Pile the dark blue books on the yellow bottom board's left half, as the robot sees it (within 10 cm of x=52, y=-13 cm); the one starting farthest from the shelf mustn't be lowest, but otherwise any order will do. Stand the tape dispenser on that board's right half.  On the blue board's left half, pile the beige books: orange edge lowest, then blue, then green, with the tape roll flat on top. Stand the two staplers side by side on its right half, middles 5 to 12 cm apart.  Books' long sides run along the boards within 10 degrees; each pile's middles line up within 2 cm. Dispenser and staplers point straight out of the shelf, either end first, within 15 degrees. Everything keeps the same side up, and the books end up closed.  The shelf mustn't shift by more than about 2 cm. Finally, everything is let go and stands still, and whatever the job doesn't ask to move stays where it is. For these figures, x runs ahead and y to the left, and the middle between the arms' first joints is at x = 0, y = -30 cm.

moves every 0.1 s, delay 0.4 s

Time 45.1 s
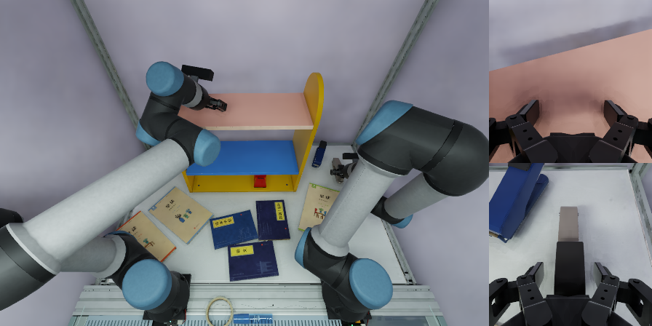C550 R611718411502582557600500496062 L466619412524573564594500466078

R501503505 L500509499
R501502505 L500510499
R501502505 L500510499
R501502505 L500509499
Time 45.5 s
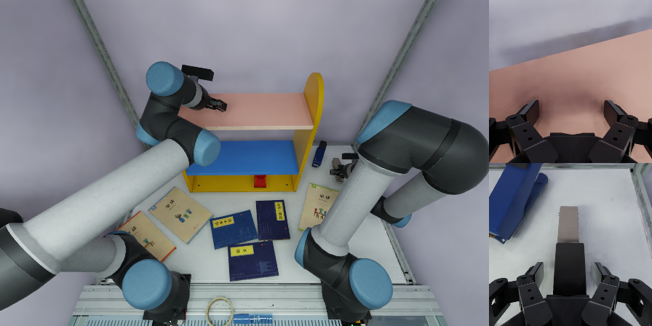C550 R611719412502582557600500496062 L466619412524573564594500466078

R501502505 L500510499
R501502505 L500510499
R501502505 L500509499
R501502505 L500509499
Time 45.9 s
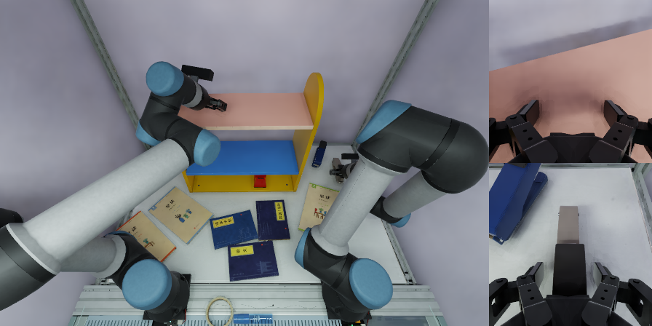C550 R611720413502582557600500496062 L466619412524573564594500466078

R501502504 L500510499
R501501504501500500460 L500510499
R501500503501500500460 L500509499
R501499503501500500460 L500509499
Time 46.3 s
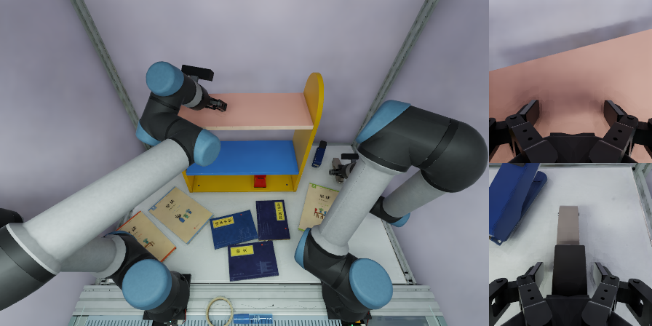C550 R611721413502582557600500496062 L466619412524573564594500466078

R501499502 L500509499
R501499502500500500460 L500510499
R501500502500500500460 L500510499
R501500502500500500469 L500509499
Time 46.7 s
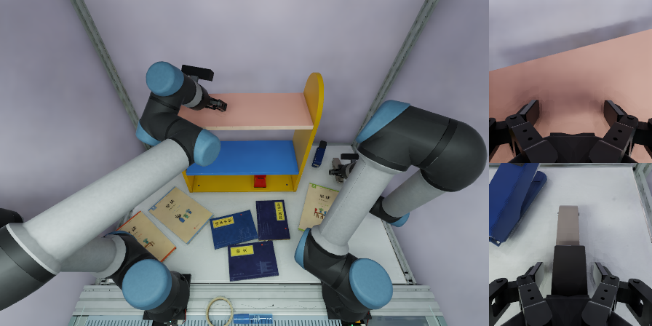C550 R611721414502582557600500496054 L466619412524573564594500466078

R501500502500500500469 L500509499
R500500501500500500469 L500509499
L500509499
L500510499
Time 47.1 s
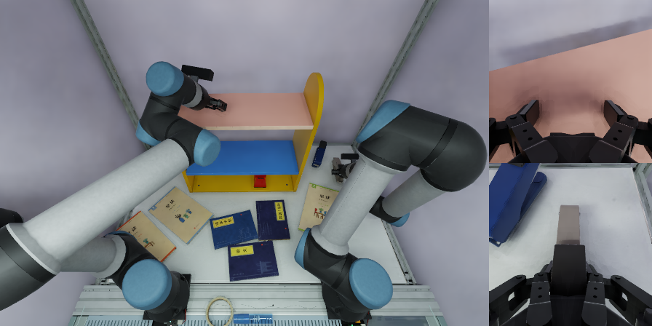C550 R611721414502582557600500496031 L466619412524573564594500466078

L500510499
L500509499
L500510499
L500510499
L500509499
L500509499
L500510499
L500510499
L500509499
L500509499
R499480494 L500510499
R499460489 L500510499
R492446478499501500490 L500509499
R485437470498502500490 L500509499
R474437459496504500490 L500510499
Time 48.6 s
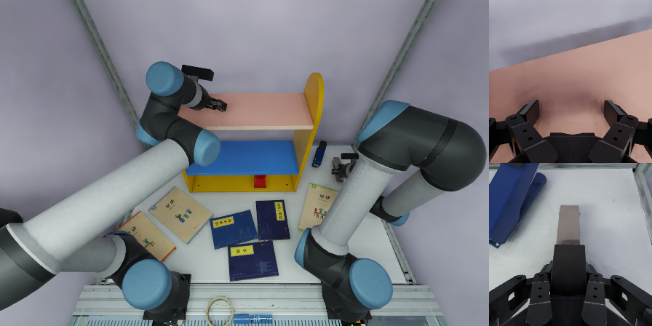C550 R611721414502582557600500496031 L466619412524573564594500466078

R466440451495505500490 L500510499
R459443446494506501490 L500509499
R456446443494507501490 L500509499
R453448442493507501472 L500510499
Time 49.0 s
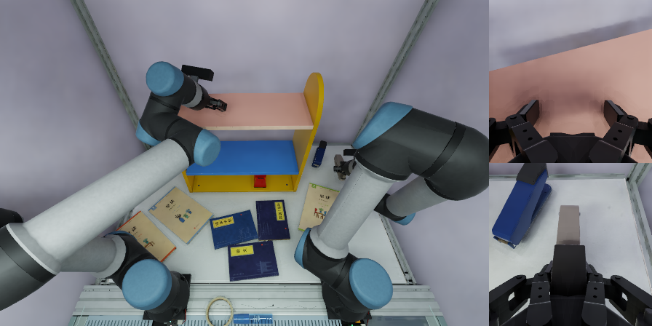C550 R609708409502583556600500496031 L466619412524573564594500466078

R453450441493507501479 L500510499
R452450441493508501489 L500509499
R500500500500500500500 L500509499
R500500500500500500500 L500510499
